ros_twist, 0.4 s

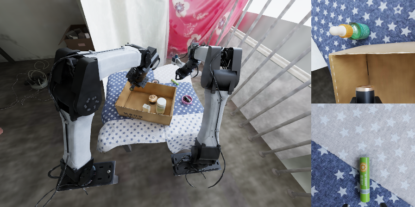R 512 -261 75, 34 23 -91, 55 -83 0, 33. L 409 29 132, 41 28 -87, -39 -81 -44, 19. Camera -65 -17 580, 59 -10 -80, -11 -99 4

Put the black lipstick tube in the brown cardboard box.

right_twist: {linear: {x: 0.000, y: 0.000, z: 0.000}, angular: {x: 0.00, y: 0.00, z: 0.00}}
right_gripper: {position: 0.032}
left_twist: {linear: {x: -0.071, y: 0.017, z: -0.088}, angular: {x: 0.06, y: 0.01, z: 0.05}}
left_gripper: {position: 0.008}
